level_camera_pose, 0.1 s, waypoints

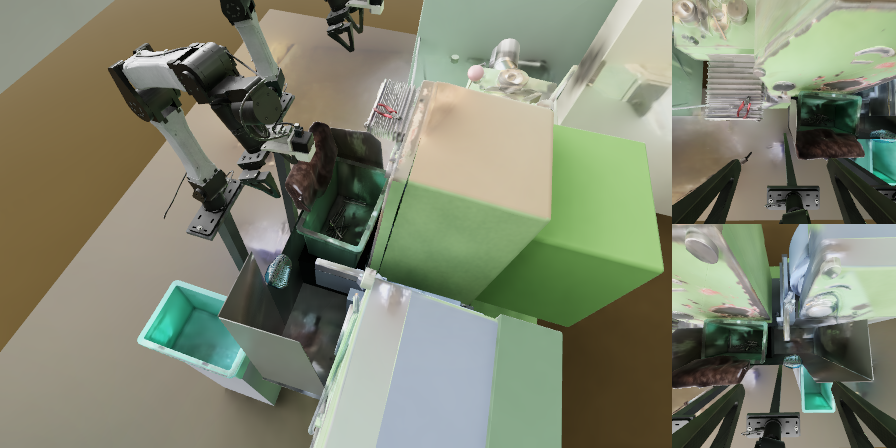R -110 595 493, 44 88 -16, -32 -1 -95, 92. L 49 598 985, 44 89 -16, -30 -2 -95, 92. Camera 1200, -1 85 53, 100 1 0
R473649373544588484468499405092 L512650496544589484470498405092

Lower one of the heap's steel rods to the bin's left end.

L512652495544589484470498405052
